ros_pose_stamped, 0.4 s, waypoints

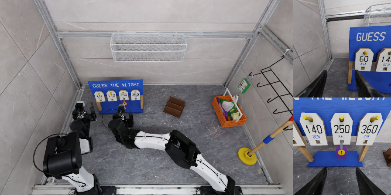R 401 190 129, 98 5 -19, 5 -100 -1, 64. L 406 396 193, 99 14 7, 14 -99 -4, 62. Camera -121 65 891, 64 -1 -77, -1 -100 1
right_pose: {position: {x: 0.4012, y: 0.1900, z: 0.1287}, orientation: {x: -0.771, y: -0.015, z: -0.636, w: 0.017}}
right_gripper: {position: 0.0637}
left_pose: {position: {x: 0.4060, y: 0.3965, z: 0.1931}, orientation: {x: -0.680, y: -0.035, z: -0.729, w: 0.065}}
left_gripper: {position: 0.0619}

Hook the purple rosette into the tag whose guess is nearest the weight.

finished: true
